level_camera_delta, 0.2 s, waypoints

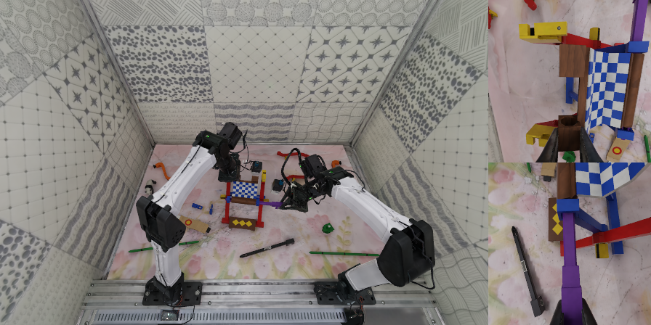R 151 712 380, -59 81 3, 12 5 99, 16. L -27 644 465, 28 94 19, -9 23 -97, 21. Camera 881, 0 77 64, 100 0 0

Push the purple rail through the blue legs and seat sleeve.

R500500500500500500484 L501523510488501500479
